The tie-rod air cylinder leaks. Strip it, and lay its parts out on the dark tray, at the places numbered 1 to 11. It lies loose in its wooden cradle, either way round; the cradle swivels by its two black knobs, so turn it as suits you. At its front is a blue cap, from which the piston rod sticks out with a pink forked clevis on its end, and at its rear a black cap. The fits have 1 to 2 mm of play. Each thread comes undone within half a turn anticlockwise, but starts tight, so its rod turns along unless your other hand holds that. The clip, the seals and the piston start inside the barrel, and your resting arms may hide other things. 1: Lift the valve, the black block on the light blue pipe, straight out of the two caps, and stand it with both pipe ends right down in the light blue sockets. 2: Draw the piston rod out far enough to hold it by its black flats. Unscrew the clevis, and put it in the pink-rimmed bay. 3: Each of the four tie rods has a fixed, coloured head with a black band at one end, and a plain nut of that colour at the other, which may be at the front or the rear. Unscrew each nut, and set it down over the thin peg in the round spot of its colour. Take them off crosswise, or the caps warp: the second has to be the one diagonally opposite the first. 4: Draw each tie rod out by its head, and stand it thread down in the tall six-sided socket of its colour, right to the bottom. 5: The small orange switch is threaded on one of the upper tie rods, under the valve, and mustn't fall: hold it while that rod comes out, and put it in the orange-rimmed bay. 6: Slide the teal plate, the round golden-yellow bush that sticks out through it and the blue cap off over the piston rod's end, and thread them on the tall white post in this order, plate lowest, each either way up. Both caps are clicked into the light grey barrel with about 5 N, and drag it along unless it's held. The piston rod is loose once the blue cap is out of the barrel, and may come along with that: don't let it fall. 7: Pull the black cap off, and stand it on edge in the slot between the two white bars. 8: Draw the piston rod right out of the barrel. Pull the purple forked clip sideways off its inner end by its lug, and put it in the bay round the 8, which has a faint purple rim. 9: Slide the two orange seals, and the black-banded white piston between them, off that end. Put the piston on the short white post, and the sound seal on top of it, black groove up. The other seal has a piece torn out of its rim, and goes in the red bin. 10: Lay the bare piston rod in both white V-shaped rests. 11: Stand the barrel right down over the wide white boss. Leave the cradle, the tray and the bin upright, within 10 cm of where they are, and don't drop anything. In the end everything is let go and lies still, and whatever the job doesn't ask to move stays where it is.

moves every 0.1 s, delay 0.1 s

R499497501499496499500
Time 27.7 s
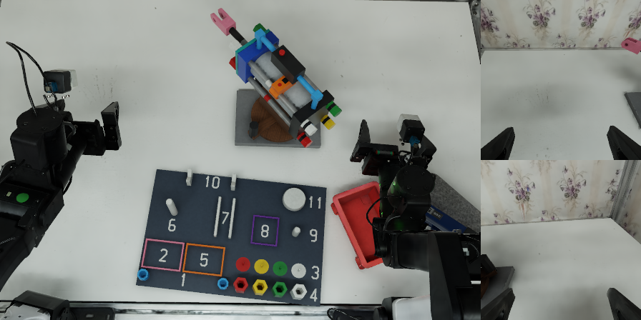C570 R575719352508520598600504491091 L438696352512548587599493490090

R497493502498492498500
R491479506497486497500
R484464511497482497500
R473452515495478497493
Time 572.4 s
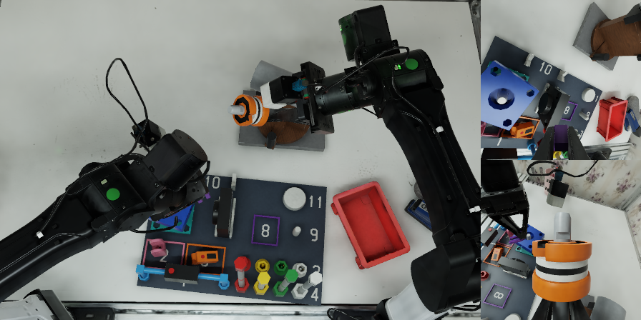C570 R514678338416554503489477597014 L486705317532588535584457532011

R520490519503512501490 L517523492493507511490
R518492517503511501490 L519522492493509512490
R519492518503511501490 L526524492492511513490
R515493516503509501490 L528529488491513515490
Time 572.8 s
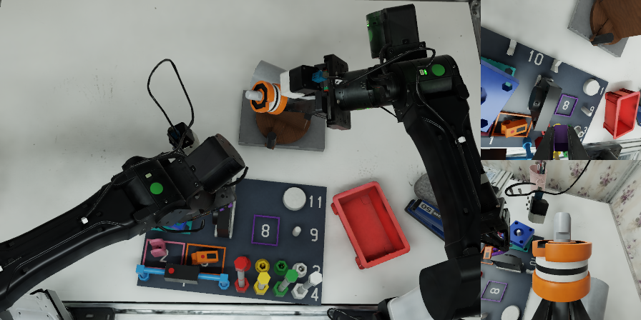C570 R520674341416553513500475597014 L496709315529592528590464526011

R509496514503506501490 L526531486490514516490
R503499511502504500490 L520527487491513514490
R502501510 L518530486490515515490
R502500510 L515531486489515517490
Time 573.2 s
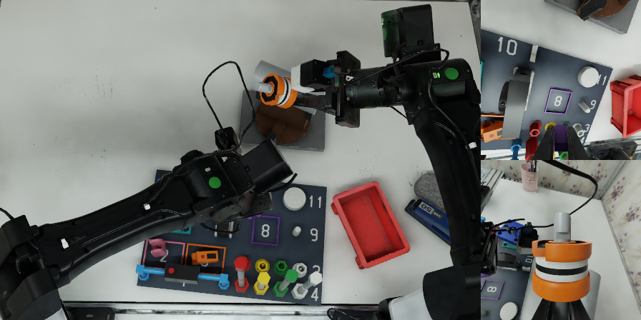C570 R523673343417553518505474597014 L509715313523595520595474515012

R501499509 L510528488490513516490
R501499508 L504531488490513516490
R501500506 L496531488490513516490
R501501504 L495530489490512515490
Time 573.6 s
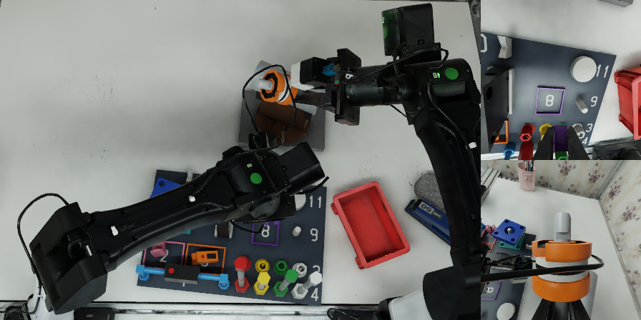C570 R523673344417553520506473596014 L517721311517598512598483504012

R500501502 L494529490491511514490
R500502501 L491527489492509513490
R500502501 L489523490493508511490
R500502501 L488521491494507510490
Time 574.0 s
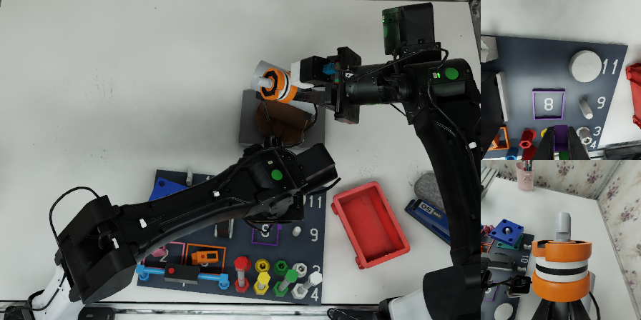C570 R523672345417552521507472596014 L520726311511599507599490496012

R500502501 L488521492494506510490
R500502501 L488521493494505510490
R500502500 L489522493494505510490
R500502501 L488520492494504510490
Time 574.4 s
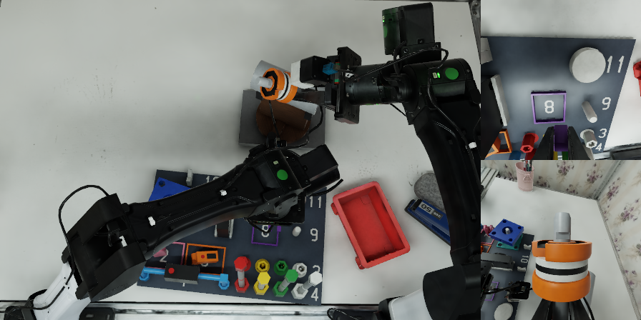C570 R523672345417552521507472596014 L520729310508600505599492491012

L487517492495503509490
L487514493495503508490
L486512493495502508490
L486512493495502508490
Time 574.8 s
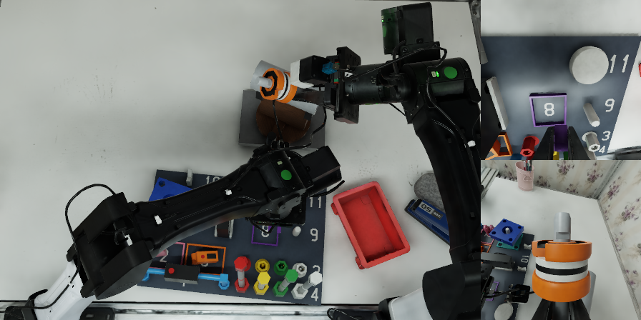C570 R523673345417553521507473596014 L520731310507600504599493489012

L486512493495501508490
L488511494496501507490
L491508496497500505490
L495503498
